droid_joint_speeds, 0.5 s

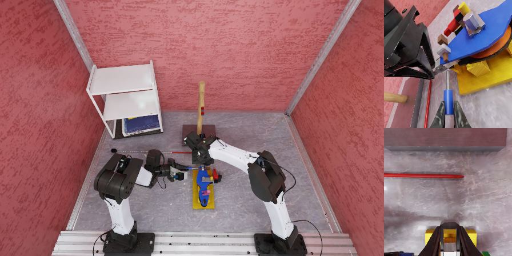R joints 46 124 99 -51 13 43, 357 4 63, 33 -1 -95, 1 -100 1, 24. L joints -15 108 31 43 53 75, 315 82 56, 28 -90 -34, -72 3 -69, 11. Camera -116 57 901, 63 0 -77, 1 -100 1

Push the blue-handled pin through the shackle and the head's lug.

[0.00, 0.00, 0.00, 0.00, 0.00, 0.00, 0.85, 0.00, 0.00, 0.00, 0.00, 0.01, 0.00, 1.00]
